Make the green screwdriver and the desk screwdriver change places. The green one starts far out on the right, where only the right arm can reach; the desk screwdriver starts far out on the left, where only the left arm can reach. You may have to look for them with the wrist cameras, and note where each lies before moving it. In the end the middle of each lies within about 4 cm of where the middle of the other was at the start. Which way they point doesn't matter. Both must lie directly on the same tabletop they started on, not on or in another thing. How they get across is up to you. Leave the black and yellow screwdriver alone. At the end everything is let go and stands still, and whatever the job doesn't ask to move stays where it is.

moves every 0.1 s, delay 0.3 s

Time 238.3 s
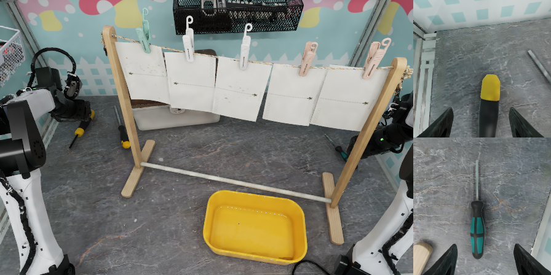C549 R616659386487591539595500532067 L387662428495577563600508498068

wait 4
R495509498499499500500 L502507496500501500500
R490517498 L505515492500502500500
R490526497499498500500 L506523491
R492532497 L506526491500503500500
R498530499 L503519497502503500500
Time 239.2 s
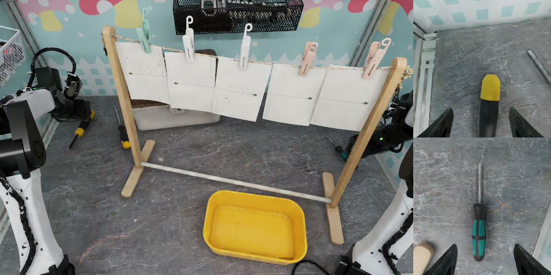C549 R615660386486591540594501533067 L387663428495577563600508498068

R501527501 L502516501503503501500
R502522501 L501517501503502501500
R503519501 L501520499
R502514501 L501516498
R502509500 L501510498
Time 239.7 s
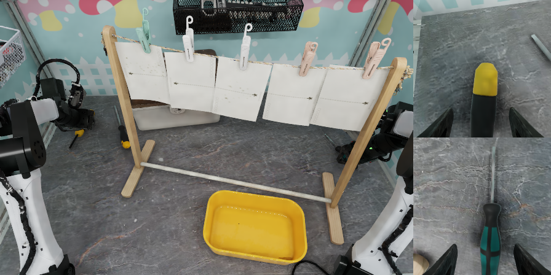C549 R611670385484591537594502535067 L388671426496578563600508496068

R501507499 L502509497
R500507497 L502509496
R500507496499500500460 L502509496499501500460
R500507496499500500460 L502509495498501500460
R499506495499500500460 L502509495498501500460
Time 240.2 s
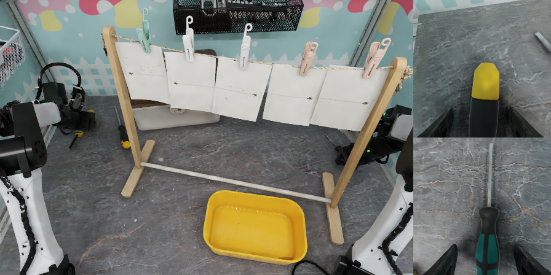C549 R612672386485591539594501535067 L388673427496577564600508496068

R499506495498500500472 L500508495498500500470
R499506494498501500476 L501508495498500500470
R499506494498501500476 L501508494497500500471
R499506494498501500476 L501508494496500500490
R499498494 L501499494496500500490
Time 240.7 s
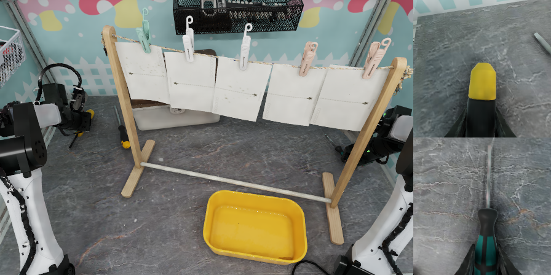C549 R612672387485590540593500536024 L388673427497575566600508495030

R499489495497500500490 L501491494496500500490
R499476495497500500490 L501478494496500500490
R500463496 L500465494496500500490
R502457498 L500459495
R504452502502500497490 L499452498
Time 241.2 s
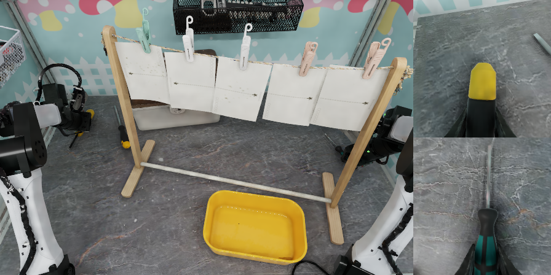C549 R612672386484590540593501536024 L388673427497576565600508495030

R504459504503500497490 L499453502503499501490
R504468504503500497490 L498454505506499502490
R504475503503500497490 L497454508508499502490
R504478503504500496490 L497454510509499503490
R505477505504500496490 L496454511509499503490
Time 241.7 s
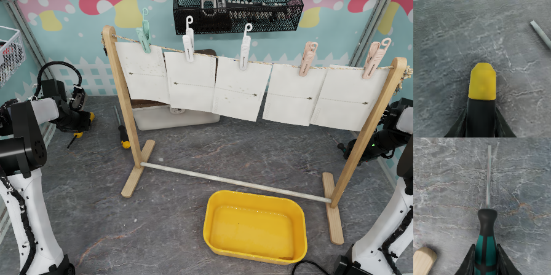C549 R611666384482592536593505535024 L389673423499582557600505494030

R506479506505500496490 L496455511509499503490
R505484506504500497490 L497457511509499502490
R502493503 L498466510508499502490
R501500500 L499483506505500501490
R501502499 L500499502
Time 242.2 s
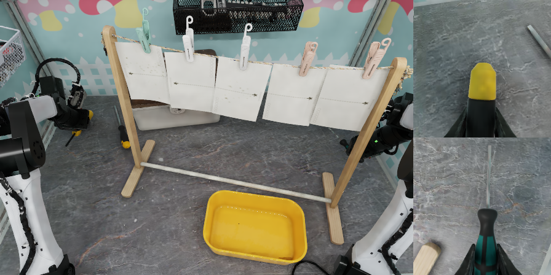C549 R612661385484591538594502535024 L389668424498581559600506494030

R500502500 L500508500
L500508500
L500508500
L500508500
L501509500
L501509499
L501509498
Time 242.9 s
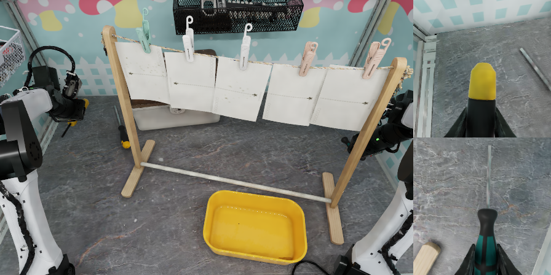C549 R612659385485591539593501535024 L388659426496577564599509495030

L501510498
L501510498
L501508498
L501506499
L501503499
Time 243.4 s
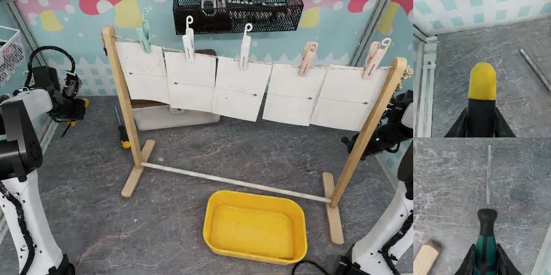C549 R612659385485591539593501535024 L388659426496576565599509495030

hold
hold
hold
R502499491498499499490 L507498490498503499490
R503497482497498498490 L513498480497506499490
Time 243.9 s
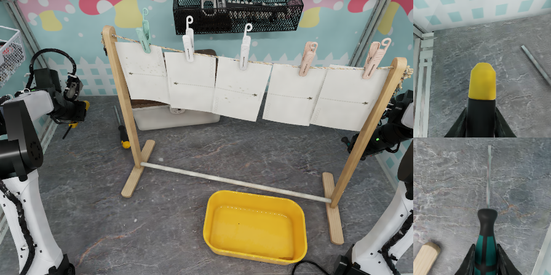C549 R612659385485591539593501535024 L388661426496577564599509495030

R504494467495496497490 L523495463496512499490
R504490455493495496490 L528482453498516500490
R506484444492493494490 L533465447501520501490
R505482439491492493490 L535458446503522501490
R503483433489490493490 L538464441503524501490
R502485430488489494490 L540474437501525500490
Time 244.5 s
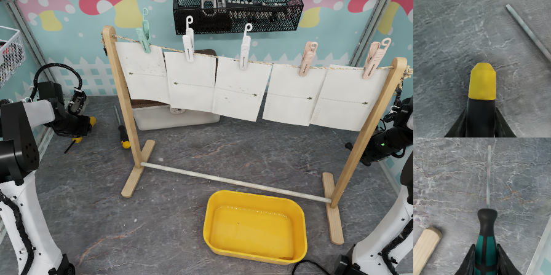C549 R614658378487593535593499538024 L395668412505583555599504485030

R500486429487489494490 L542482433499525499490
R498487428486488494490 L543483432499526499490
R495487427486487495490 L546484432499526498490
R493487427486487495490 L547485432500526498490
R489488427485487495490 L550487433500526497490
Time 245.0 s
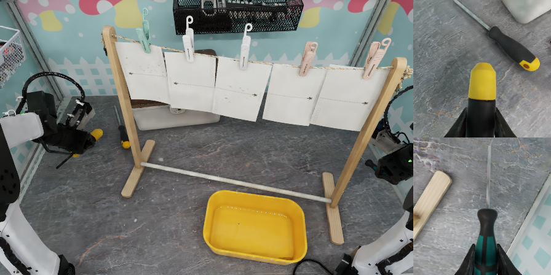C549 R618651356495596527589492545024 L408660389519583552592504461030

R484488428485486496490 L552490434500526497490
R477488432485485497490 L559491441500527496490
R470488436485484498490 L564493446499528495490
R460491448487483500490 L569494453499529494490
R453494457488482501490 L571495456499528494490
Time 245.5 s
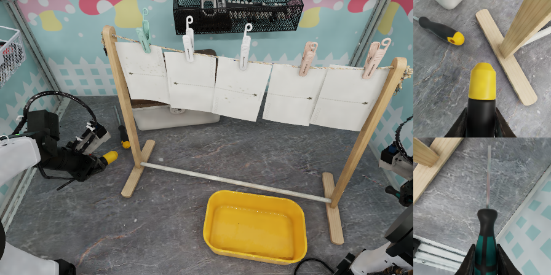C549 R619644331504599516582488556024 L426657365534583545577503436030

R443498470490482504490 L569498460500526494490
R436500479492481506490 L566500463500525493490
R432501486494481508490 L555509472500520493490
R433502488495484509490 L547516479501516494490
R438503490496487510490 L532526488500510495490
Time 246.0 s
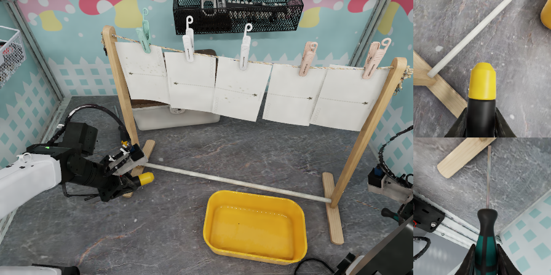C549 R606639317508599509567487573024 L453657349552581528547501412030

R442504491496490511490 L521530494500506496490
R447503492496493512490 L511526500501502496490
R449502493496494512490 L509521502503501496490
R451502495495495511490 L508515502503501496490
R451501496495494511490 L507513501503501496490
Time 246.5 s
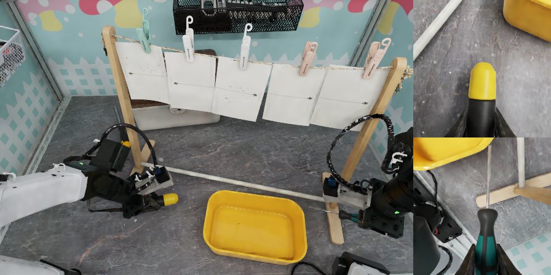C549 R582639317500599512542489590024 L467668342558580517531497405030

R448500500494494511490 L506506501502501497490
R445499504493494511490 L503505497
R440497509494493510490 L500505493
R438493513496494510490 L499505492497500501490
R436492513498494510490 L498505491496500501532
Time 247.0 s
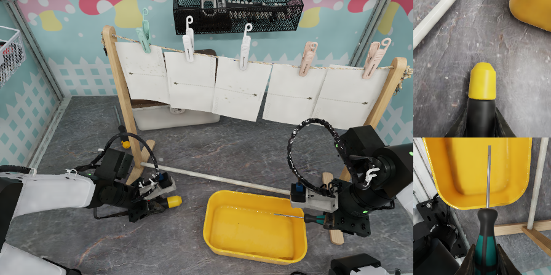C549 R563639316487599507523496597024 L469674344562576520530501405030

R435492512499494510490 L498505491496501501532
R434494510499494509490 L498505491496501501527
R434493509499494509490 L499504493497501501500
R434495508499494509490 L499494494497500501506
R435496507499494508490 L499484495497500501506
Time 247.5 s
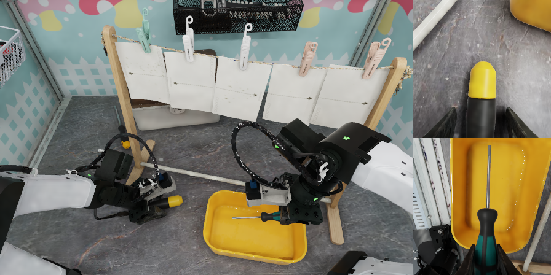C549 R539639319479598497505504600024 L469674344562576521530501405060

R441497505499495508490 L497468496
R446498504499496507490 L495453501
R457498502499497506490 L479451514501500500500
R463497501499497506490 L461459521
R476496501499499505490 L445478522498502501500
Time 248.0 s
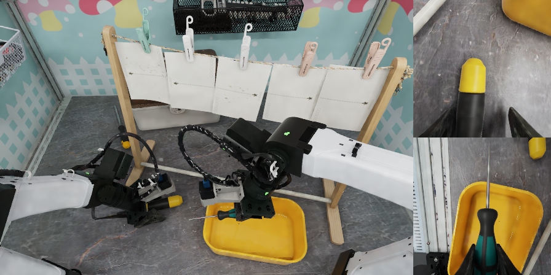C549 R515640321473596493492505600024 L469671341561577517530497405066

R486496501499500504490 L442490516498505501500
R492496500 L443496511499508499500
R494496499 L444495511502508498500
R495497499 L449491510504508497500
R495497499 L455490509505508497500
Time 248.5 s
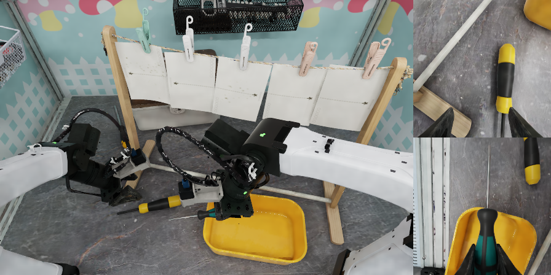C549 R506640321469595493489504599024 L450661351558579519536496407066

R495497499 L466490506505507497500
R496498499 L473491504505506497500
R498500499 L485491501504505497500
L493491501504504497500
L499490502503503497500
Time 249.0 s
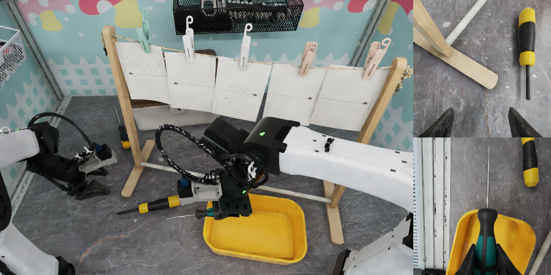C549 R505639321468594492489504599024 L430661355559579518533496406066

L500490503503502497500
L500491504502501497500
L499491504502501497500
L499493503
L499495501
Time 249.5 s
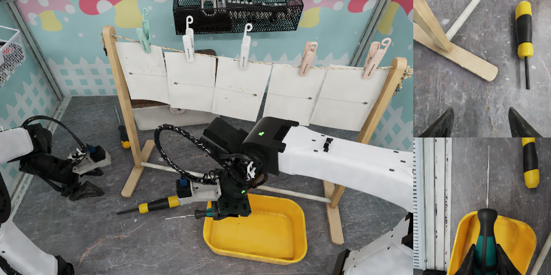C549 R504639321468594492489505599024 L427661354560578517530498405066

L501498500
hold
hold
R490502500501498500490
R479503500501496501490
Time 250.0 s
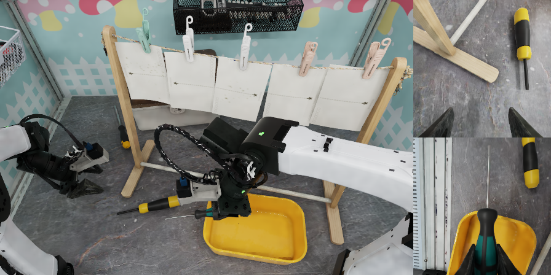C549 R504639321468594492489505599024 L427659355562576518529499404066

R462506500501494503490
R451508502502494504490
R441513502502493506490
R436518501502493507490
R440526501502493508490
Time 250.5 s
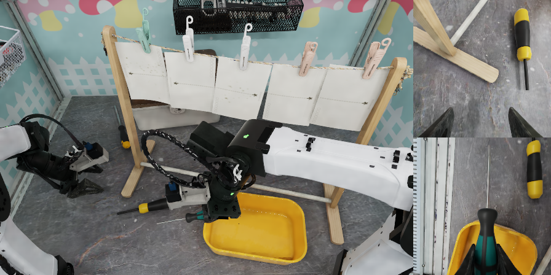C549 R497641320468594490484505599024 L427659355563576518529499404066

R444533501502494508490
R457536502502496507490
R465537504502497506490
R477533504502498506490
R486533504502499505490
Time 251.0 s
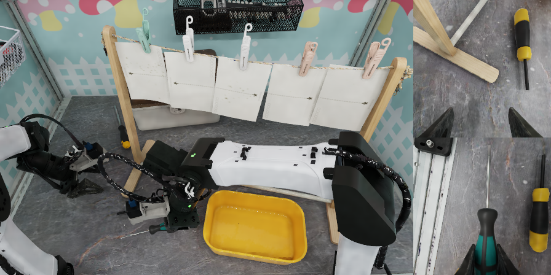C549 R476654319466593487474504596024 L427659355563576518529499404066

R494532501501499503490
R497531500
R498527500
R500523499
R501516499
